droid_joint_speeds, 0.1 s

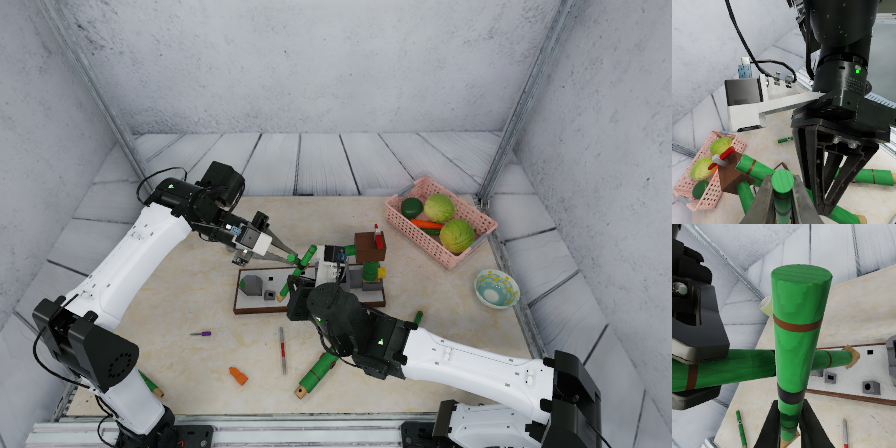R joints 65 69 53 -2 27 49, 237 16 284, 78 56 -29, 30 -73 -61, 13. L joints -24 100 107 -79 68 99, 247 20 348, -28 -89 -35, -78 42 -46, 13. Camera -127 -64 881, 65 0 -76, -1 -100 0

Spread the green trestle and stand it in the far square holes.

[-0.01, -0.01, -0.02, 0.02, -0.05, -0.01, 1.00, -0.01, -0.04, -0.07, 0.11, 0.01, -0.10, 1.00]
